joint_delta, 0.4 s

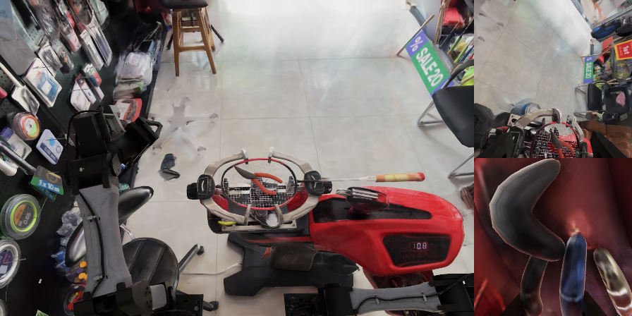R joints -90 159 93 -20 1 106, 2 -661 708, -2 -5 -100, 28 96 -6, 46. L joints 14 80 98 -54 31 -35, 375 239 1322, 80 -33 -51, 18 -68 71, 69. Camera -90 4 1902, 55 1 -83, -1 -100 -2

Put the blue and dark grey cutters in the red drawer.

R500501501493504503455 L500500500500500499501
